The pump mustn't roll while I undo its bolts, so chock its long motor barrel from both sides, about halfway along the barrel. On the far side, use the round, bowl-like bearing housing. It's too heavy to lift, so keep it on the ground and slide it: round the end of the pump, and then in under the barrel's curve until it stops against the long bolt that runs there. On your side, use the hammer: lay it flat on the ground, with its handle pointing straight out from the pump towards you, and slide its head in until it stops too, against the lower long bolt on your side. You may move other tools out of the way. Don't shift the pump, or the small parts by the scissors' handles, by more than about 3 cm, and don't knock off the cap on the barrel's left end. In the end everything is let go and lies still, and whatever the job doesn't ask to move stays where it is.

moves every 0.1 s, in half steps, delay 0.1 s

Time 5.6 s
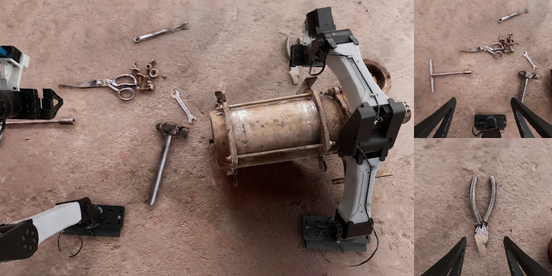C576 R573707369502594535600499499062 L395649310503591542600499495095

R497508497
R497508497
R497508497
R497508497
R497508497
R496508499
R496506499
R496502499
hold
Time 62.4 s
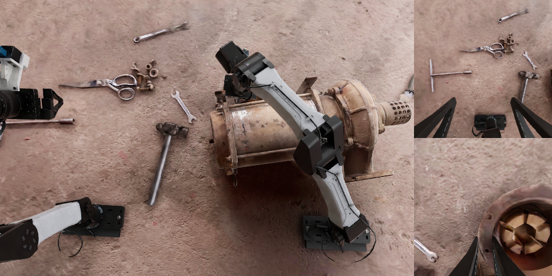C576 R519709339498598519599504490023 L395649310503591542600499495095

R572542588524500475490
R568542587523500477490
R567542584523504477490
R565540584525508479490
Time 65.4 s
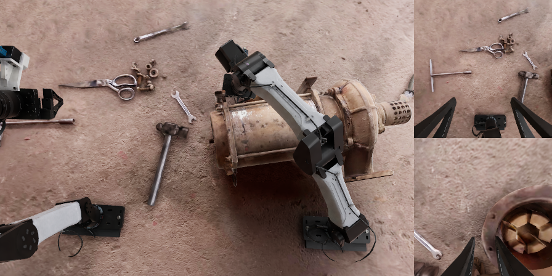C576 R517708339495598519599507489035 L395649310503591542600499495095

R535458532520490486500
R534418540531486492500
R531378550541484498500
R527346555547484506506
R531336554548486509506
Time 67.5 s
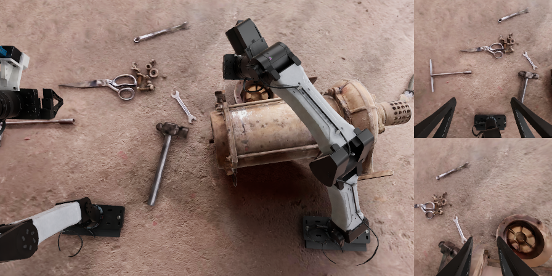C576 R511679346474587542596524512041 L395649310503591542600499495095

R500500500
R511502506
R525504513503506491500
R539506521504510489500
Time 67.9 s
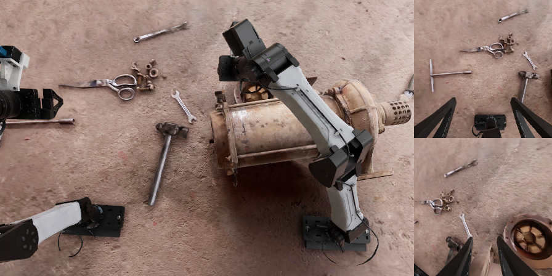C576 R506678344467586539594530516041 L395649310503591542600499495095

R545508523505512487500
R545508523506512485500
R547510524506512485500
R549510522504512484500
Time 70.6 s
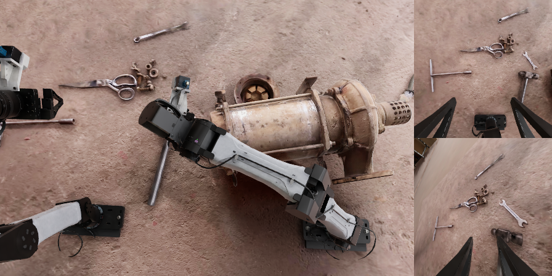C576 R463675313463568563587550497041 L395649310503591542600499495095

R534564489512536473500
R530574483509532469500
R531574484509532469500
R538570490511532470500
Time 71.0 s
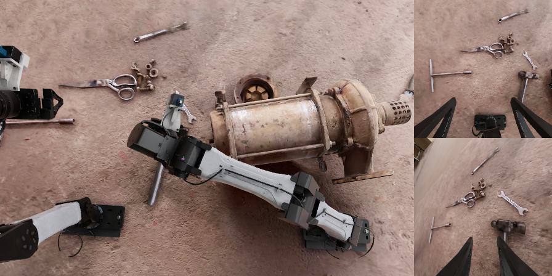C576 R458684302470571564588546490041 L395649310503591542600499495095

R541566494513532471500
R543574494513528471505
R541578498514526469505
R545576506514524469500
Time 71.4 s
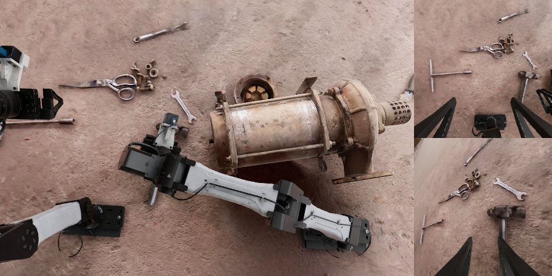C576 R456691294475573563589543485045 L395649310503591542600499495095

R546568515515522469500
R550550525515520471500
R548536531516518474500
R545530534517516476500
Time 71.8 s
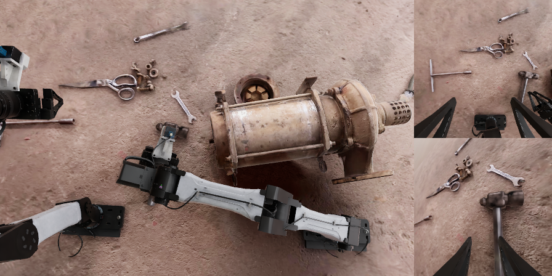C576 R455700289480576562590539482045 L395649310503591542600499495095

R546530532517516476500
R546534532518514475500
R546536532518514475500
R547534534518514475500
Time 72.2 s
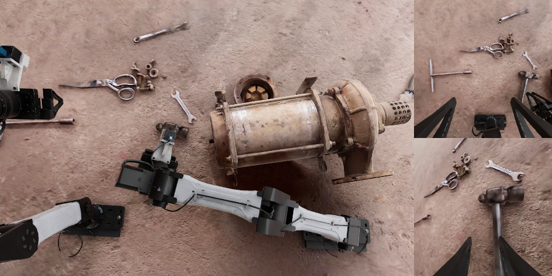C576 R455703287480576561590539481045 L395649310503591542600499495095

R546530536518514475500
R546530536518514475500
R548526539520512475500
R549520539520512475500
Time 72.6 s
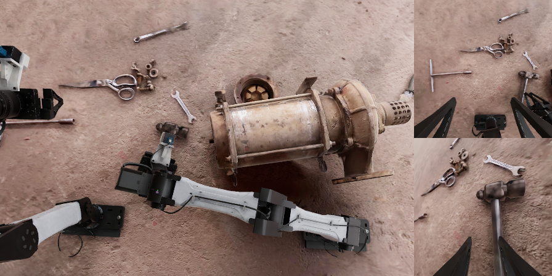C576 R454704286481577561590539480045 L395649310503591542600499495095

R551518542520512475500
R552514545520512475500
R551514546520512475500
R551516546520512475500
R552514545520512475500
R551514546520512475500
R551514546520512475500
R551514546520512475500
R551514546520512475500
R551514546520512475500
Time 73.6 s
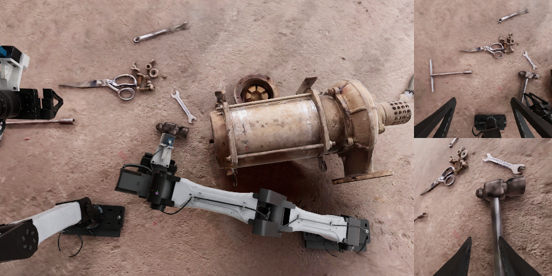C576 R455705286482577562590538480045 L395649310503591542600499495095

R547514541519512477500
R540512536518510481500
R529508530514508486500
R523500523512506490500
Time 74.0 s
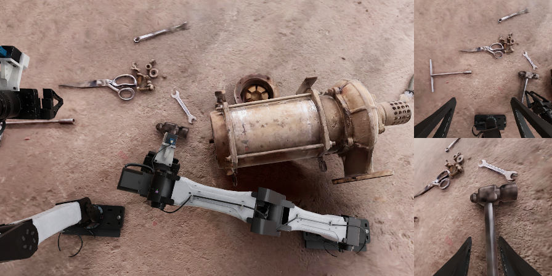C576 R458707288488576564592533479045 L395649310503591542600499495095

R518496521512504491500
R516496521514504492500
R516496521512504491500
R516496521511504493500
R516494521511504493500
R514494520513504494500
R513492522513504494500
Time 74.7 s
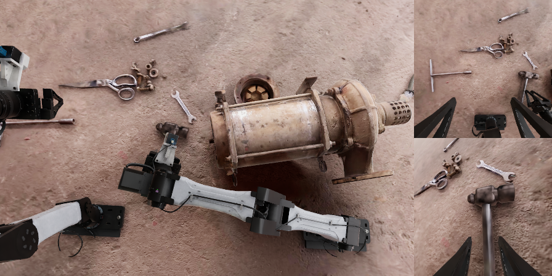C576 R458708288489576564592532478045 L395649310503591542600499495095

R513492522513504494500
R511490521512504496500
R511490521512504496500
R511490521512504496500
R513502535515502493500
R514512548518498492500
R514518554519496490496
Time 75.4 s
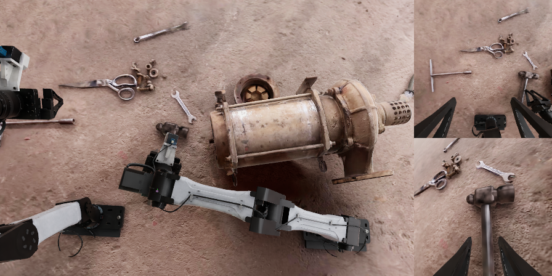C576 R460712290492575565594528480045 L395649310503591542600499495095

R510508553517496494500
R499486549519496501500
R493484536516498502495
R492482527514498503500
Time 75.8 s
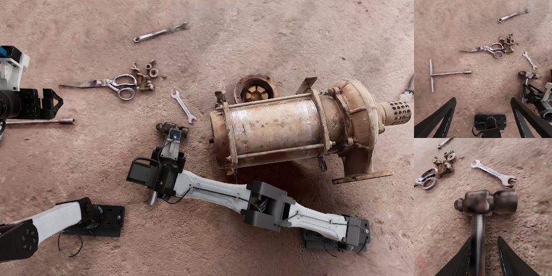C576 R462717295492573567595526483040 L395649310503591542600499495095

R491482524511500504500
R494490523510500502500
R499492521510502502500
R499498519509502499500
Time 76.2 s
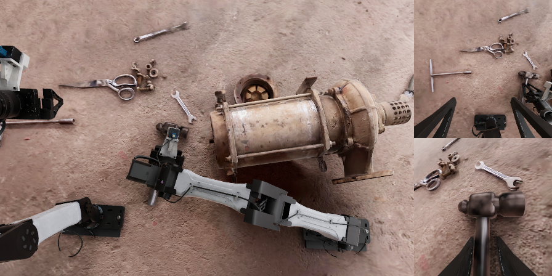C576 R460716296490572569595528484038 L395649310503591542600499495095

R499504519509502499500
R502504518508502496462
R503500516509504499462
R505496517507504498483
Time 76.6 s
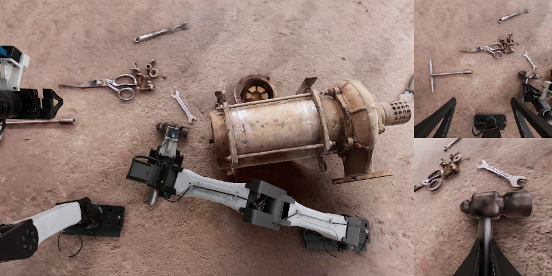C576 R459717297489572569594529485017 L395649310503591542600499495095

R509498516508504496484
R509498516508504496484
R509498516508504496490
R509498516508504496490
R510498514508504496490
R510498514508504496490
R508498514508504496490
R510498514508504496490
R510498514508504496490
R510498514508504496490
R510498514508504496490
R510498514508504496490
R508498514508504496490
R508498514508504496490
R508498514508504496490
R508498514508504496490
R502470511512504502490
R495444507517506506490
R495444479516500510490
R496442452514494514490
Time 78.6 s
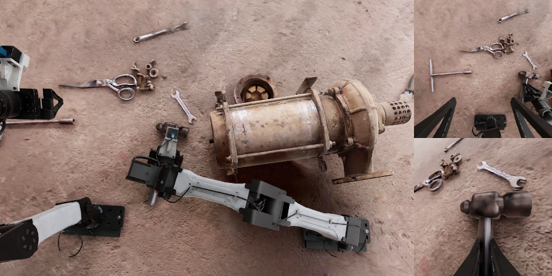C576 R459716297490570571594529485017 L395649310503591542600499495095

R505444429510488512490
R512448411505484510490
R508450396498480510490
R503454386493480514490
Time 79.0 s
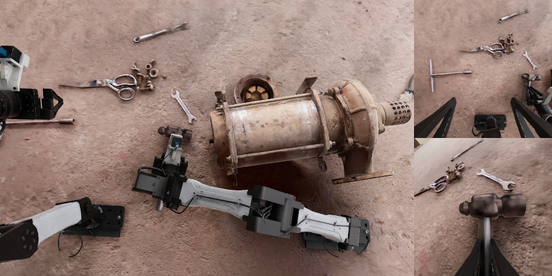C576 R464715291488563577595528491014 L395649310503591542600499495095

R497456382489478517490
R494454378488478521490
R495452375485478524490
R494450370484478526490
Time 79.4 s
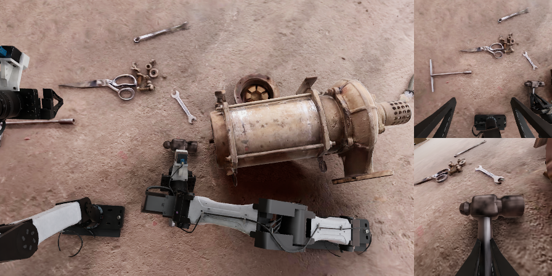C576 R471716277485561578597522501015 L395649310503591542600499495095

R484450394481482529490
R487448397481484529490
R493448397480484531490
R508448392480484531490
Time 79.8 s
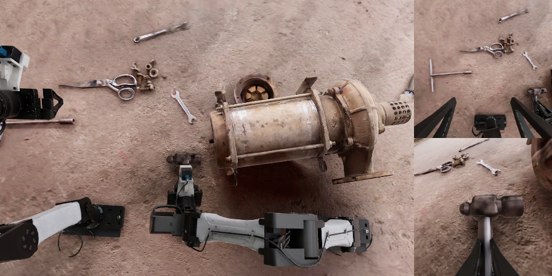C576 R475716267481561577597521507015 L395649310503591542600499495095

R516448387481482529490
R520448394483486530490
R521446408483488530490
R526446422485492531490
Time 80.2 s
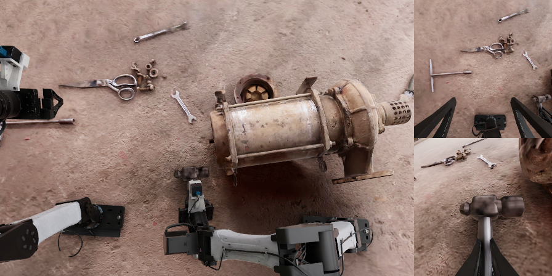C576 R482716257476561575597520514015 L395649310503591542600499495095

R534446431485494529490
R540446442485496529490
R544446450487498529490
R551444461489500530490
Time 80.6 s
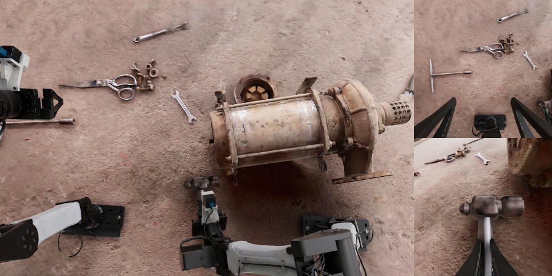C576 R492716250473561574596521518014 L395649310503591542600499495095

R554444469489502530490
R561446473492504529490
R565446479492504529490
R549446482493504530490
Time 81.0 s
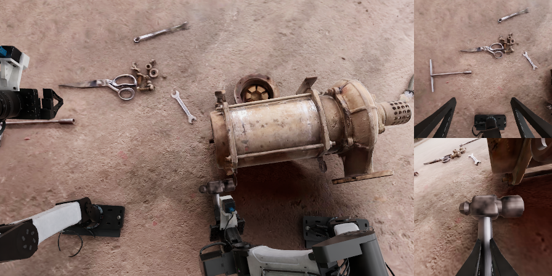C576 R507715248471562573596522519014 L395649310503591542600499495095

R554448488494502528490
R555450490495502526490
R548452492495502524490
R552454498496502522490
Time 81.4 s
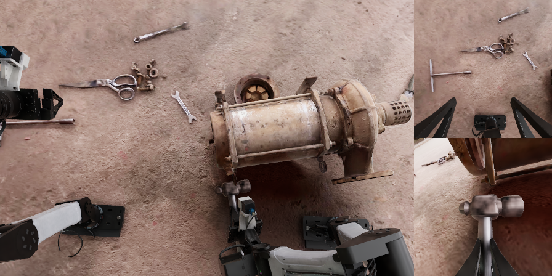C576 R517715247471562573595524518014 L395649310503591542600499495095

R556456504499502521490
R546454502498500523490
R552458509499500519490
R553458513502500518490
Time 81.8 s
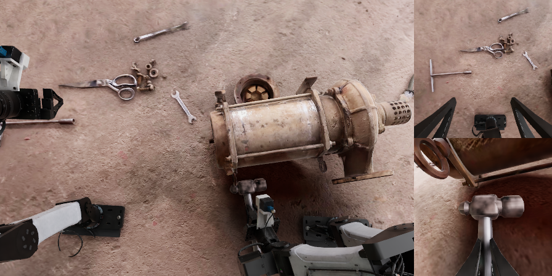C576 R530715249471563572596524518014 L395649310503591542600499495095

R540458513502500518490
R545460517505498517490
R549460522505498517490
R537460520504498518490
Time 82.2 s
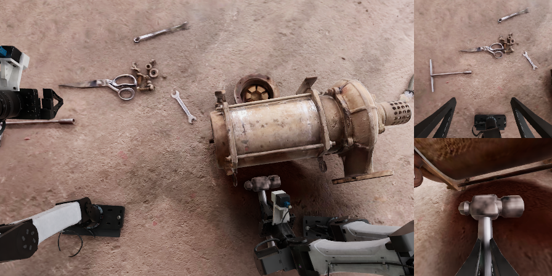C576 R541714252470564571595525518014 L395649310503591542600499495095

R525456526506498519490
R509454533508498520490
R490448543505502527490
R474444548505506532490
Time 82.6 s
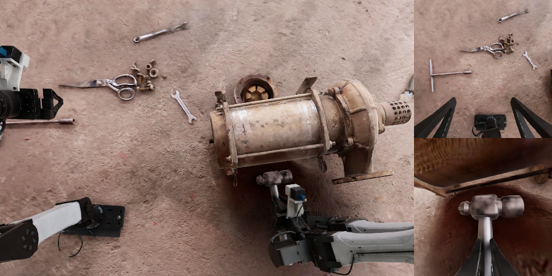C576 R549713259472564572596526514014 L395649310503591542600499495095

R462448533505504532490
R456462505501494526490
R456472486496488522490
R456478480492488523490
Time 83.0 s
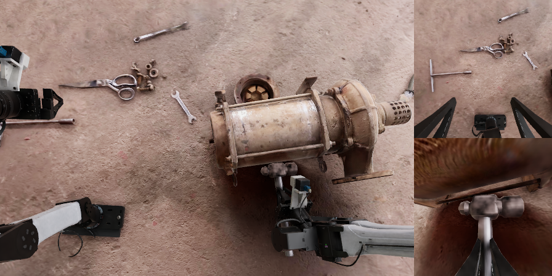C576 R550714261474565571596524513014 L395649310503591542600499495095

R458476482494490523490
R459478483492492523490
R463482480490492522490
R465486479488492521490
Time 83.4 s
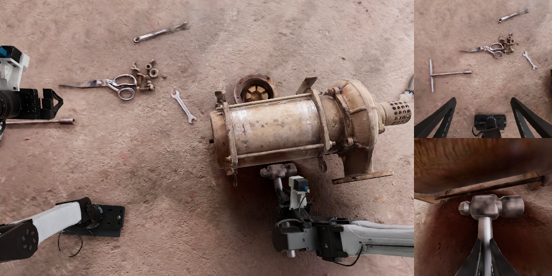C576 R550715261474565571596522515014 L395649310503591542600499495095

R468490478487492519490
R470496476485492518490
R470496476485494518490
R470494476484494520490
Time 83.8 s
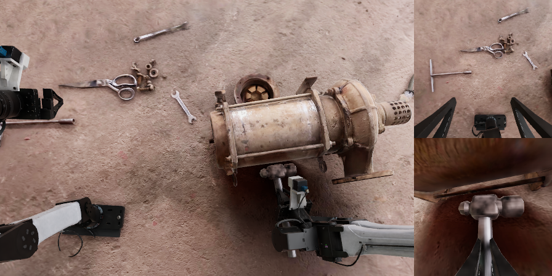C576 R550715261474566571597521516014 L395649310503591542600499495095

R470494476486494520490
R470494476486494520490
R470494476484496520490
R470494478484496522490
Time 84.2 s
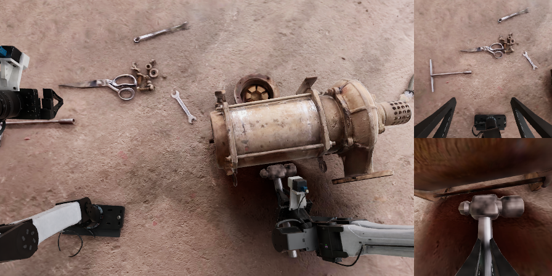C576 R550715261474566571597520517014 L395649310503591542600499495095

R470494478484496522490
R470494478484496522490
R470494476484496522490
R468494476484496522490
R470494478484496520490
R470494478484496520490
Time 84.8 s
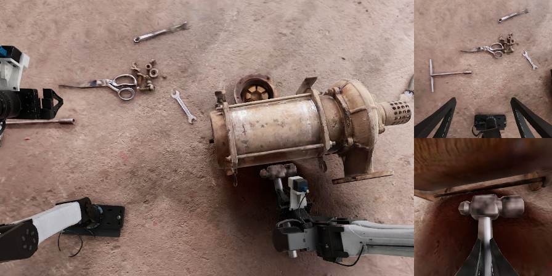C576 R550715261474566571596521517014 L395649310503591542600499495095

R470494478484496520490
R470494478484496520490
R466482488494500517490
R465472498504504512490
R460460509512506509490
R459448519521510508490
R456450520517508500490
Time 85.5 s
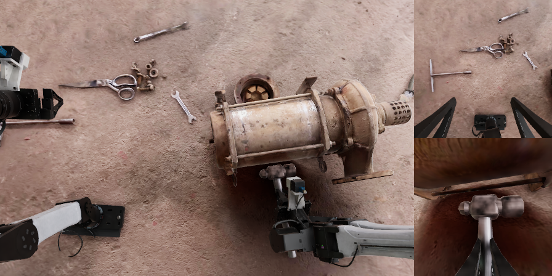C576 R549716260478567571598515516014 L395649310503591542600499495095

R454454520512508490490
R457456518511506487490
R466460517510504484490
R482454536519504490490
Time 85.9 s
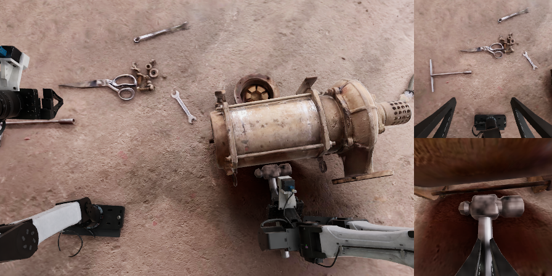C576 R545715261485569571599508513014 L395649310503591542600499495095

R496446558526508493490
R496446564529506496490
R484444560527504501490
R476444555528502506490
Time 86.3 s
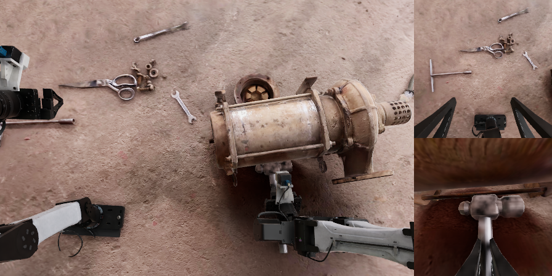C576 R547715264492571570599499512014 L395649310503591542600499495095

R473442562528506510490
R474446559527506512490
R476450553527508514490
R479458546525508513490
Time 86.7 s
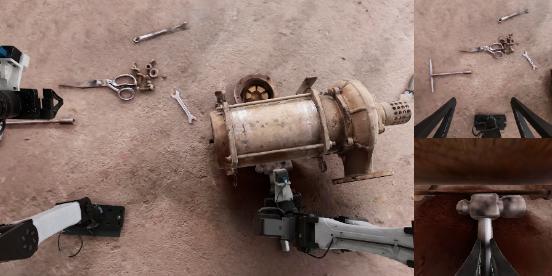C576 R547716265493574567599496514014 L395649310503591542600499495095

R483464541522506510490
R484470537518506509490
R486474533516504508490
R489480530515504506490
R490484528511504504490
R493488525509502503490
R494492521508502503490
R494492521508502501490
R494492521508502501490
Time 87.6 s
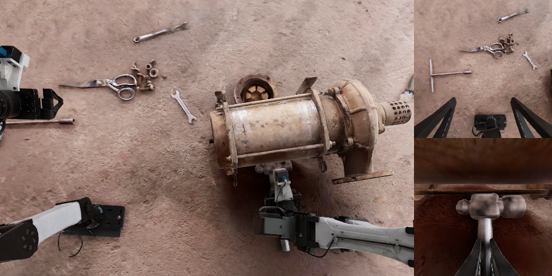C576 R547716265493575566599497514014 L395649310503591542600499495095

R500500500500500500490
R500500500
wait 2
R500502500500500500517
R500504500500500500517
R500504500500500500539
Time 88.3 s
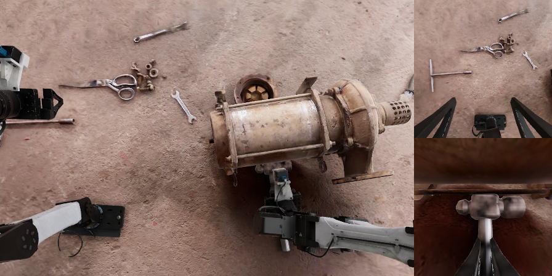C576 R546716265492573567599498514029 L395649310503591542600499495095

R508508496497500497526
R510510495496498494514
R513512494495498492500
R514512492495498492500
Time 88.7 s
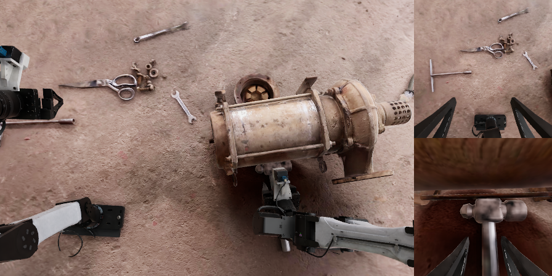C576 R545715266491572569599500514054 L395649310503591542600499495095

R514514492493498491500
R516492478493498491500
R517472466493498491500
R519438454495498492500
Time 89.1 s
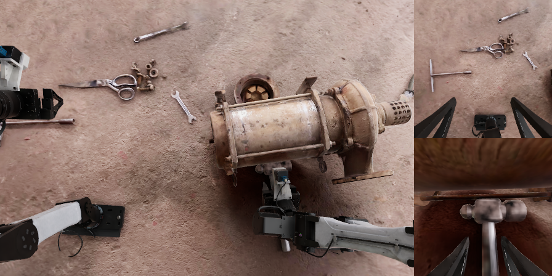C576 R545712264489572568599501515054 L395649310503591542600499495095

R522418451495500492500
R535402457494502487500
R546396468495504483500
R552396474495506479500
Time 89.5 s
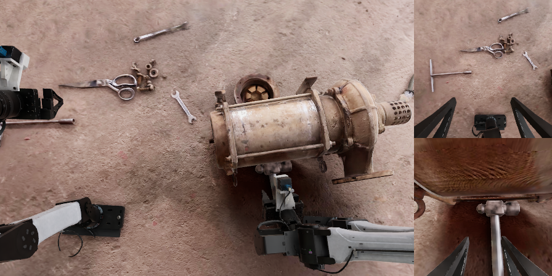C576 R542697258485572568599506516054 L395649310503591542600499495095

R553398477496504477500
R552418481496504475500
R553436483498502476500
R551468489498502478500
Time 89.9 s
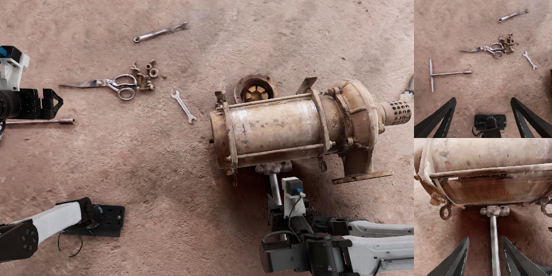C576 R543681255486572568599506514054 L395649310503591542600499495095

R545490493498500478500
R537502497496500482500
R529502496497500484500
R525502494497500486500
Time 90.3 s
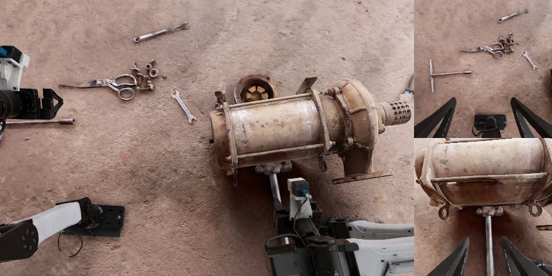C576 R545679255489572568599502514054 L395649310503591542600499495095

R524502494496500488500
R522502493496498488500
R519502494496498488500
R519502494496498488500
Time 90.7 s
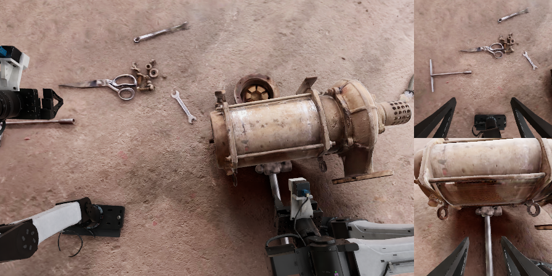C576 R546679255490572568599502513054 L395649310503591542600499495095

R519502494496498488500
R519502494496498488500
R519502494496498488500
R517502494495498490500
R514504492495498492500
R509506493496498494500
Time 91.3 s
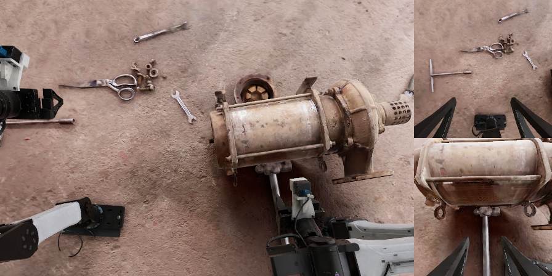C576 R548679255492572568599498513054 L395649310503591542600499495095

R507506494495498496500
R505506493
R504506495
R504506495
R504506495
R505506493
R505506493
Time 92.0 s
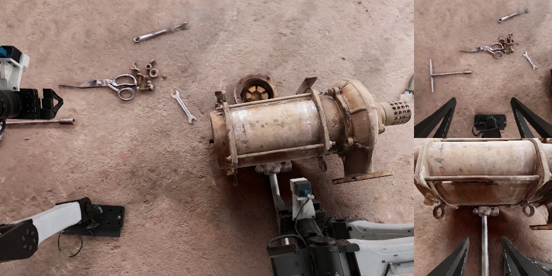C576 R548679255492573568599498514054 L395649310503591542600499495095

R504504495
R504504495
R504504495
R503504497
R503504497
R503504497
R503504497
R503504497
R503504497
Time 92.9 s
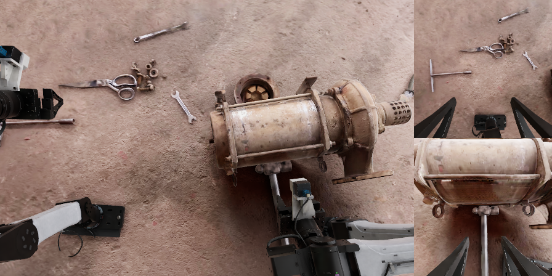C576 R548679254492573567599497514054 L395649310503591542600499495095

R503502497
hold
hold
hold
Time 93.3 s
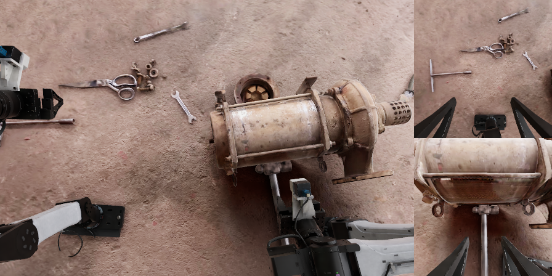C576 R548679254493574567599497514054 L395649310503591542600499495095

hold
hold
hold
hold
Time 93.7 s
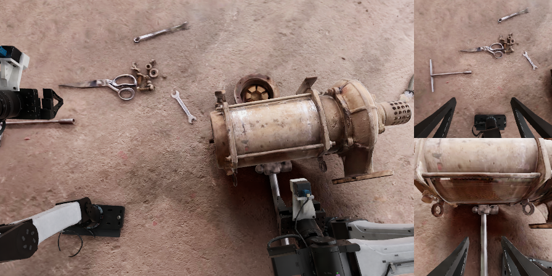C576 R548679254493574567599497514054 L395649310503591542600499495095

hold
hold
hold
hold
